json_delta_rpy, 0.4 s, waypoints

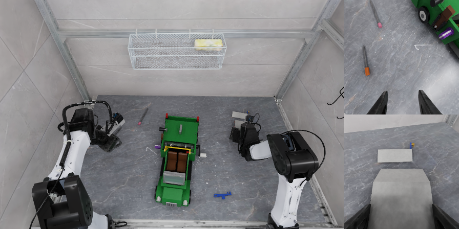R 483 -301 28, 82 -22 -52, -26 -97 0, 83. L 343 308 166, 41 -33 -85, -63 -77 -1, 45. Camera -111 65 899, 63 0 -78, 0 -100 0

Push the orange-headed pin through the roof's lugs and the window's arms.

{"right": {"position": {"x": -0.1, "y": 0.0, "z": 41.1}, "rotation": {"roll": 0.0, "pitch": -0.4, "yaw": 0.0}, "grip": 0.45}, "left": {"position": {"x": 34.1, "y": 36.0, "z": -35.8}, "rotation": {"roll": -2.7, "pitch": -4.2, "yaw": 3.5}, "grip": 0.42}}
